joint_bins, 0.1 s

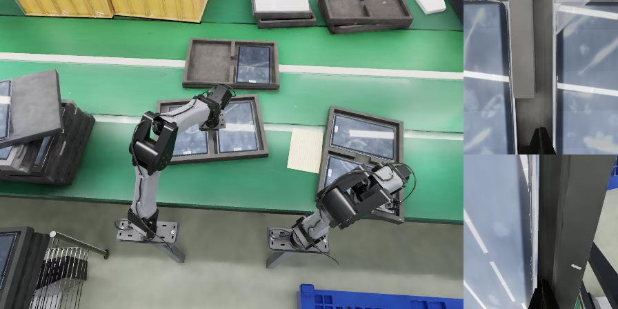R joints -58 88 50 -51 -2 44, 138 -459 28, 5 1 -100, -98 21 -5, 0. L joints -29 119 89 -42 -11 -35, 426 70 43, 37 4 -93, 13 -99 1, 0. Camera -195 -30 963, 47 2 -88, 6 -100 1

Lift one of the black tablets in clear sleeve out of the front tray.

128 128 128 128 128 128 0 128 129 124 133 128 128 0
